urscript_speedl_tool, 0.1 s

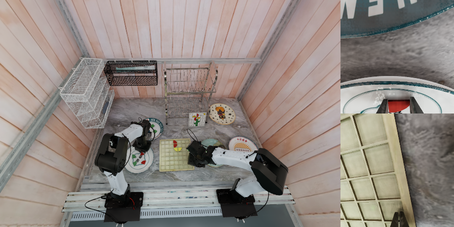R 146 875 302, -22 96 18, 95 25 -17, 1. L -170 873 368, -4 99 -14, 95 0 -32, 23. Camera 892, 1 78 62, 100 -1 0

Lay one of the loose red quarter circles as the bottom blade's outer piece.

speedl(in_tool([-0.007, 0.012, 0.012, -0.04, -0.04, 0.01]), a=5) # right
rq_move(250) # right
speedl(in_tool([-0.022, 0.038, -0.117, -0.01, -0.05, 0.00]), a=5) # left
rq_move(216) # left
